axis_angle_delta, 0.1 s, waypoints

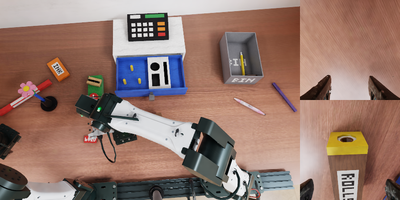R 218 104 97, 9 -9 -99, 98 19 7, 78. L 180 510 67, -2 11 -99, 86 -51 -7, 37. Camera 72 30 786, 32 -2 -95, -7 -100 0

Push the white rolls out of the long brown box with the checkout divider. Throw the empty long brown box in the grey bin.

right position: -0.1 0.2 0.1; rotation: -0.40 -0.49 0.78 1.2; gripper: 7.7
left position: 5.7 5.3 0.8; rotation: -0.05 -0.16 0.99 39.7; gripper: 3.9
